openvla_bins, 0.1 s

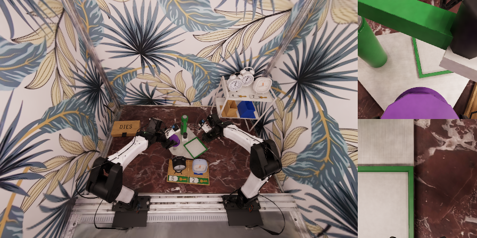R 184 131 924, -25 36 90, 83 -40 40, 35. L -34 125 838, 65 19 74, 42 72 -55, 66. Camera 887, 3 -62 -79

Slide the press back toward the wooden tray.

129 127 126 129 127 128 99 128 128 128 129 127 127 146
